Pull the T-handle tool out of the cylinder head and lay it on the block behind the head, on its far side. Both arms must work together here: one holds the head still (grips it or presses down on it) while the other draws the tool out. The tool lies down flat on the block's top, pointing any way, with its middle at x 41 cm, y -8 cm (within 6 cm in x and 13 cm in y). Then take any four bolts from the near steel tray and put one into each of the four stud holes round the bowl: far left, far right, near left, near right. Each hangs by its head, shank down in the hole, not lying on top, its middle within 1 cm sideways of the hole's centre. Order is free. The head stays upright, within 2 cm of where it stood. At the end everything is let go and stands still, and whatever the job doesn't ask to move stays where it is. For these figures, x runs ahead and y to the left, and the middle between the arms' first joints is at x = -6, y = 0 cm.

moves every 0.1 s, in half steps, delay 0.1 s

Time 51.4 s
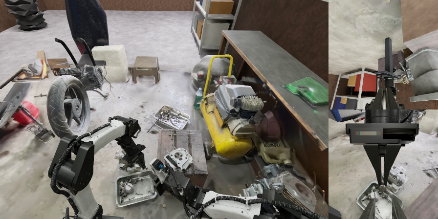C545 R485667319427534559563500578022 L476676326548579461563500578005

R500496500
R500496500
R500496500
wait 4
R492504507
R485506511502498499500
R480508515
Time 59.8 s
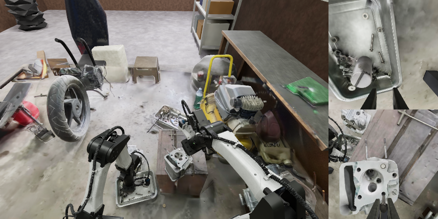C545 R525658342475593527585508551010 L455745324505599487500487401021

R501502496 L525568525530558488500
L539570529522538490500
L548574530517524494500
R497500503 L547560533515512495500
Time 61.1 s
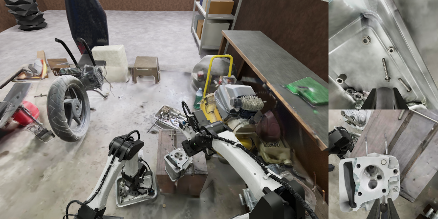C545 R526659340475594524585509551010 L462764328508600499469501405021

R499496503
R499496503
R499496503
R499496503
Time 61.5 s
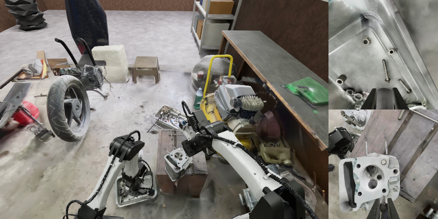C545 R526659340475594524585509551010 L462764328508600499470502405021

R499496503
R499504503 L501518497
R499510503 L503532497
R498514501 L505538496
R498516501503500501500 L504528499
R500520500 L506520506
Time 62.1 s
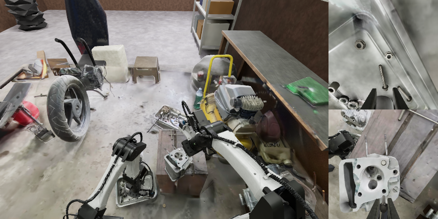C545 R526659341475594525585509551010 L462769327508600498469500405021

R501522497 L505518509
R501520497 L504518507
R501518497 L503518501
R501516497 L502516499
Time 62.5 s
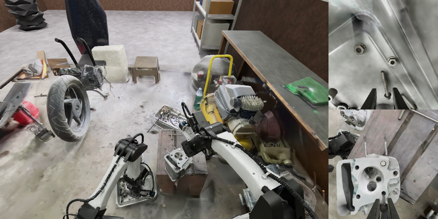C545 R526661341475594525585509551010 L463772328508600499470501405021

R501516496 L503516501
R501514496 L503514501
R501512496 L503508501
R501508497
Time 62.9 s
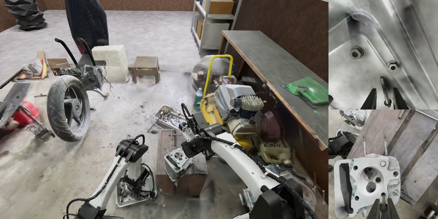C545 R526662341475594525585509551010 L463775327508600499470501405021

R501508497
R501508496
R501508496
R501504496
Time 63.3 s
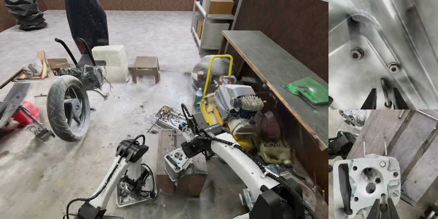C545 R526663341475594525585509551010 L464775328508600499470502405021

hold
R500494500
R500494500
R502496499
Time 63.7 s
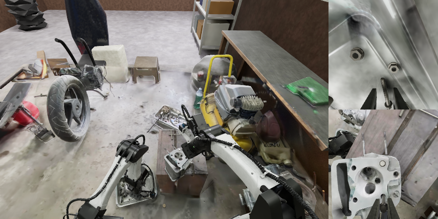C545 R526663341475593525585509551010 L464775328508600499470502405021

hold
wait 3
R501500497500506500500 L500504500
R501502497499510503500 L500510500
R501504497499510503500 L499512498
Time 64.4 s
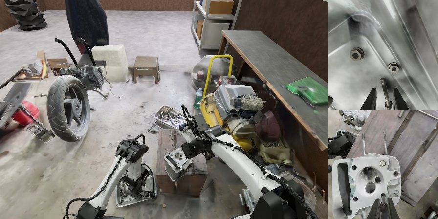C545 R526663340475593526586509551010 L464775328508600499470502405021

R502508499499508503500 L501514497
R500510500 L503508501
R500512500 L503504503
R499512503 L501502504502500499495
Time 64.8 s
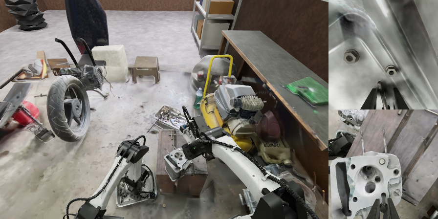C545 R526664340475593526587510549010 L463777327508600499470501405021

R500516500 L501502504502500499495
R500516500 L502502506501500497491
R500514500 L502502506501500497492
R500508500 L502502506502500499494
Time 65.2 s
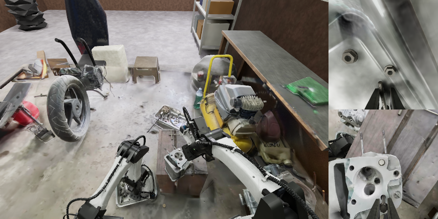C545 R526666340474593527587510549010 L463777326508600498470500405012

R500506500 L504502505504500499495
R500506500 L504502507504500499495
R500506500 L503502508504500499495
R500506500 L503502508
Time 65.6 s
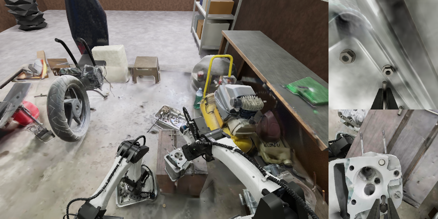C545 R526666340474593527587511548010 L463777326508600497470500405005

R500506500 L503502508
R500506500 L503502508504500499506
R500506500 L503502508
R500506500 L503502508
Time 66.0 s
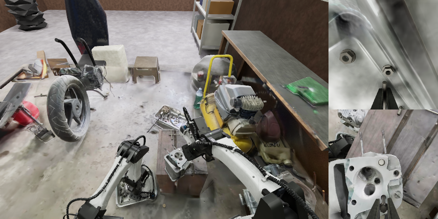C545 R526666340474593527587511547010 L463777326508600497470500405005

R500506500 L503502508
R500504500 L503502508
R500506500 L503502508
R500504500 L503502508
L503502508
L503502508
L503500508
L503502508
R500508500501498497500 L502486506
R501514497503494497500 L500470506
R501520496503492497500 L494430506
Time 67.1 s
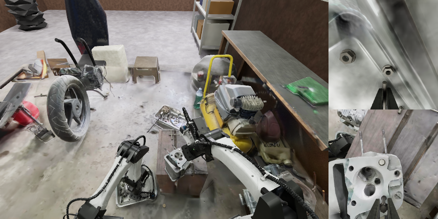C545 R526667339474593526587511547010 L463777326508600498470501405005

R499520498503492497500 L487390506
R498510501504492499514 L476364504
R498504501504494499512 L461366503500500500500
R499500503504494499508 L456390488491490503500
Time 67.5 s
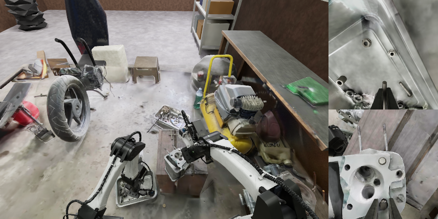C545 R526670339475593525587510549017 L462762329510599503471506405005

R499498503504494499500 L458410470480482509500
R500480506504496499500 L473420463470462512500
R501462508 L478420461463442515500
R484440501513492508500 L483422463459426516500
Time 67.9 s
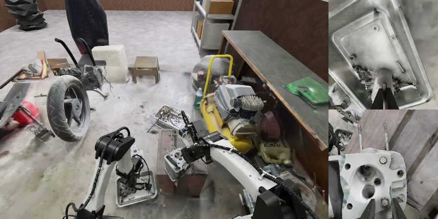C545 R526670339475593525586510550021 L458749329509600501482502402005

R466422493523490513500 L489426468457418517500
R440426465538484525500 L491430467457416517500
R420424451555480536500 L493430460457416517500
R412440447560480545500 L495426460456416515500
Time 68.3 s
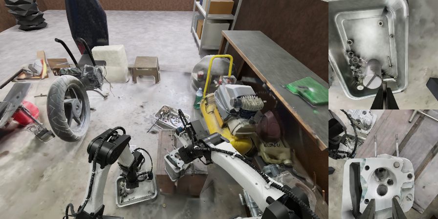C545 R520664335468589532582509557021 L458741330504599490518489402005

R408448459563484548500 L500422462456416513500
R408454478561488549500 L503418465456412513500
R413452485559490550500 L506412466456408513500
R418448496557494550500 L509404463452402514500
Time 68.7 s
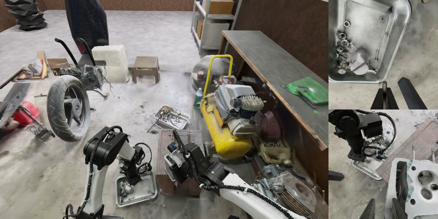C545 R507665322448573544570508571021 L458734329505597477555478419005

R422444499557494550500 L511396463450396515500
R424444500555496549500 L515392463450396515500
R429442501550496548500 L517388463450398515500
R430452511542500543500 L519388464452404514500
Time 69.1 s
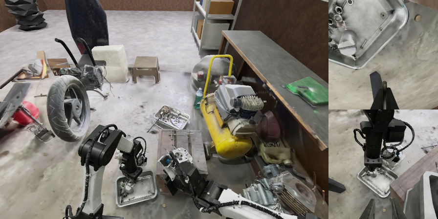C545 R496668317434555551562502578021 L460724329513593466586472457005

R431470521531504536500 L520388466453408512500
R443474526525506530500 L523388469455412511500
R458466527520508527500 L526388470457416510500
R474452524517508526500 L527388474459424510500
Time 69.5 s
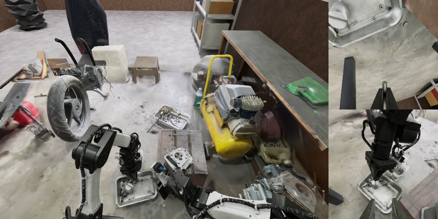C545 R487673316429545554560499580021 L462714328524588459597475501005

R483448518514506523500 L529388473463428508500
R490456514510506518500 L528390476465434508500
R493464511507504515500 L528390476467438507500
R495470510504504513500 L537378479464436506500
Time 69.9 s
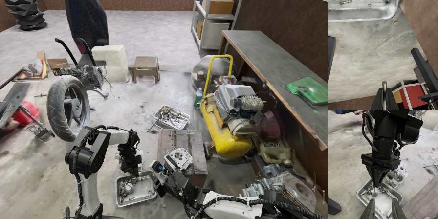C545 R485670318428539557561498579021 L466703328533585459592481535005

R496472508504504513500 L545364478464432506500
R496476508504504511500 L547358478464434506500
R498482507503502508500 L548360473464436506500
R499490504 L536386469466448505500
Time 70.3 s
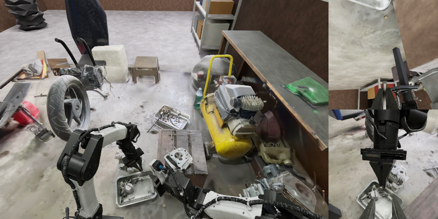C545 R485668319427534559562500578021 L472689330542583463578488562005

R501496502 L525410466468460505500
L511436465473474503500
L506450468481484500500
L504456469487490498500
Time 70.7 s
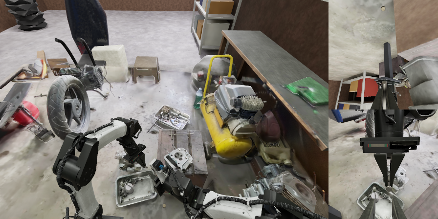C545 R484667319426533559563500578021 L476681330546581464565496576005

L503458472489494498500
L503458472490496497500
L503458472492498494500
L502462476492498496500
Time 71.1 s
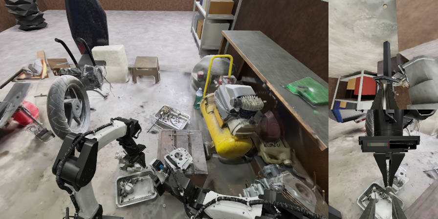C545 R484667319426533559563500578021 L476679329547580463563498577005

L500474481493498498500
L499488485494500500500
L499498490
L499502496
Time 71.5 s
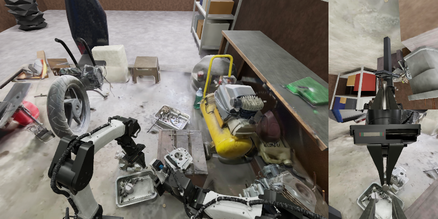C545 R484667319426533559563500578021 L476675326549578462562499578005

hold
L498504501
L499504503
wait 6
R492502507
R486506513
R481508519
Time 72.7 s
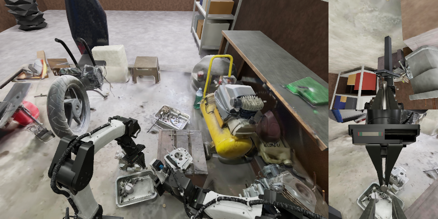C545 R484667319426533559563500578021 L476675326549578461563500578005

R481506519
R475494521
R473484520504496507500
R469484521504496507500
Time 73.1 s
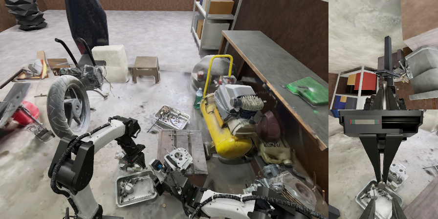C545 R484670320428536559563500577021 L476675326549578461563500578005

R469488521506496506500
R468490519506496506500
R474488517506496506500
R479486513506496504500
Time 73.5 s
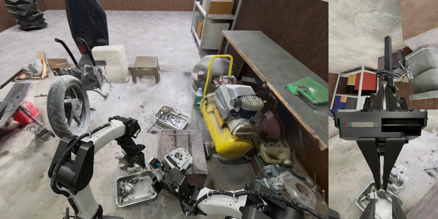C545 R482671322427536559563501578021 L476675326549578461563500578005

R481482513506496504500
R482484510506496504500
R482486510504498505500
R484488510
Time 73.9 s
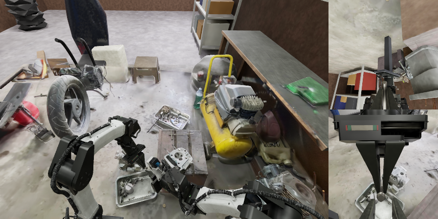C545 R481670323427534559563501578021 L476675326549578461563500578005

R485490507
R491494505
R496498501
hold
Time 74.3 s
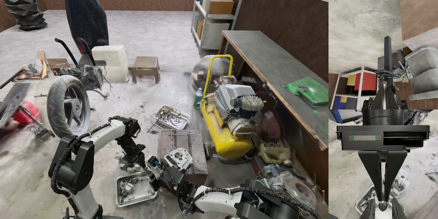C545 R479669324426532559562501578021 L477675326549578461563500578005

hold
hold
R500502500499500498495
R500502500499500498495
R500502500499500498491
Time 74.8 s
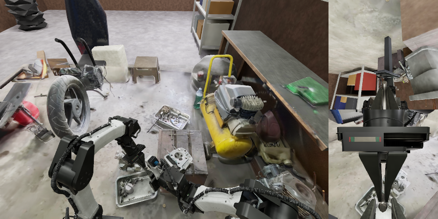C545 R479669324426532559562501578019 L476675326549578461563500578005

R502504499499500498492
R502504499499500498493
R502504499499500498495
R502504499499500498495
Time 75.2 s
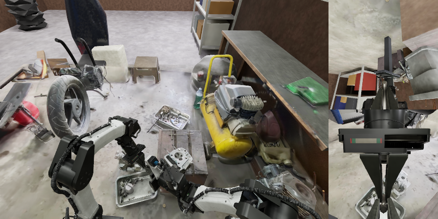C545 R479669324425532558562501579010 L476675326549578461563500578005

R502504499499500498495
R502504499499500498495
R502504499499500498506
R502504499
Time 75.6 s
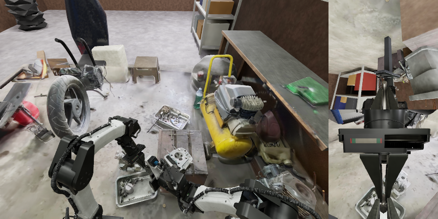C545 R479669324425532558562501579009 L476675326549578461563500578005

R502504499
R502504499
R502504499
R502504499
R502504499
R502504499
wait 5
L499500498500500500517
L499500498500500500517
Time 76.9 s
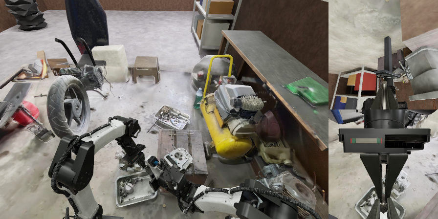C545 R479669324425532558562500579010 L476675326549578461563500578008

L499500498500500500511
R498492501
R498490501
R499490503
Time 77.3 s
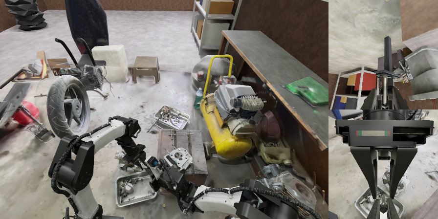C545 R480670324426534558562500579010 L476675326549578461563500578021

R498490501
R498490501
R503476497498502501500 L486502509
R508462493496502499500 L471504520
R516444490489504493500 L458522527504512501500
R518432492484504491500 L448538528509524501500
R527444497475506483500 L457556517518546498500
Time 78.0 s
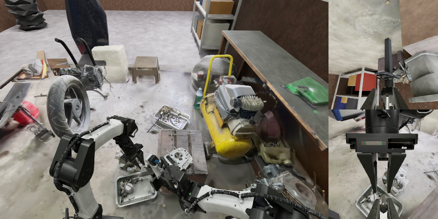C545 R481664323426535558562500579010 L473678328548578461564499577021

R539470504468506475500 L464568506525560498500
R551498514461508467500 L470578499530570496500
R558510516456506462500 L473588494533574497500
R562514521451506462500 L473594494535576497500
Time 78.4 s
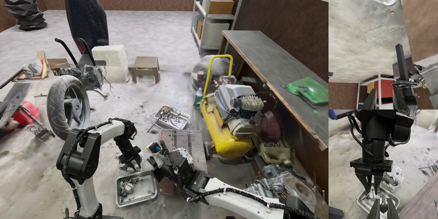C545 R485653328432545558566502575010 L467688329538582457581493558021

R563516523447504461500 L476594498537578496500
R561530524444504458500 L475594502537578496500
R561542519440502455500 L477596506539578495500
R564542514440500455500 L477598508539578495500
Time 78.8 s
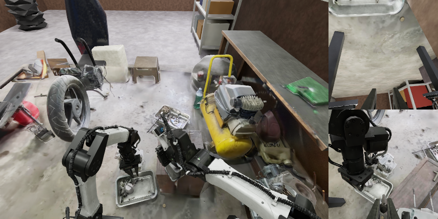C545 R493648337444564552572507569010 L463701326523587457596486523021

R566534514443500456500 L478598510539578495500
R564532508444498460500 L477600512540580495500
R565534504445498462500 L478600516540580495500
R555546488453496467500 L479600518542582494500
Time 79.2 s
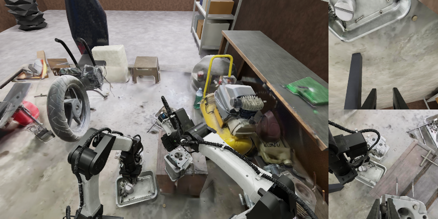C545 R501648347458582539576509564010 L460715322511592462597482484021

R545552476462496475500 L482600521542582494500
R532552464471494482500 L483598525544582493500
R519542468479494488500 L486596528544580493500
R513532475483496493500 L489592531544576493500
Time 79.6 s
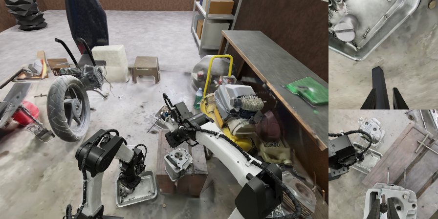C545 R507652348467590529578509562010 L456729319500596473583485446021

R509532476483496493500 L493588536544574492500
R509530476483496493500 L496584537544570492496
R508532474483496493500 L499580540543566490500
R509530476483496493500 L503580541539560491500
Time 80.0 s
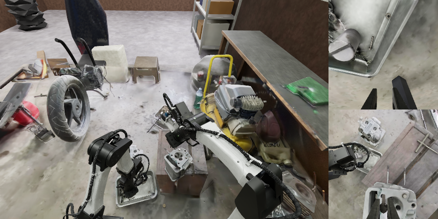C545 R507652348467590528577509563010 L452743317496599486559491420019

R509530476483498493500 L507582544539554491500
R507528478485498494500 L512582547533540493500
R505520484490498495500 L516580547529528492500
R502510489 L518562547525516494500
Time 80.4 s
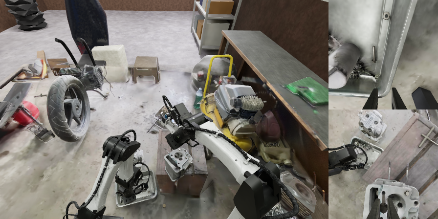C545 R508655346468592523577511563010 L450757316496600495539497408018

R503504495 L521548550523510492500
L523524549521506493500
L518512540517504494500
L512504528511502496500
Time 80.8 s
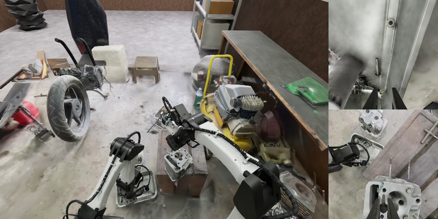C545 R508656345469593521577511563010 L451764319498600501534502406018

L509504520510502499500
L506504519508502499500
L506504519508502499500
L505502515506502498500
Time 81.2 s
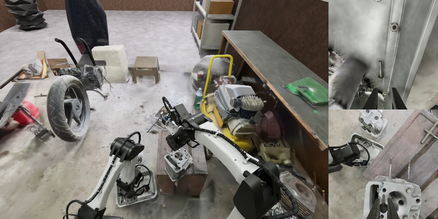C545 R508656345469593521577511563010 L452764320498600503534504406018

L503502509
L502500506
hold
hold
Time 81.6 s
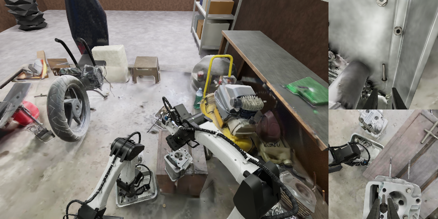C545 R508656345469593521577511563010 L453764322499600506533506406018

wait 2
R498508501 L498518501
R500514500 L498532501
R498516501 L496540499
R496506506505500503500 L499528503
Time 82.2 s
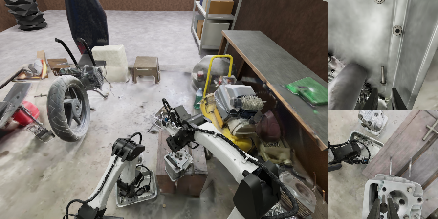C545 R509659344470594519577512563010 L452768321498600505532505406018

R492502509508500504500 L500520506
R492498509510500505500 L498518507
R492498507510500505500 L497520505
R492494509510500505500 L497518503
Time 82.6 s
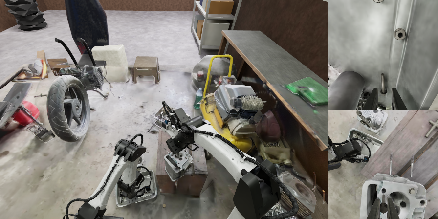C545 R509662343471594518577512563010 L453772322499600505532505405018

R492488509510500505500 L497516503
R496490506510502503500 L497516503
R497492503508502504500 L499514503
R498490501507502502500 L499508503
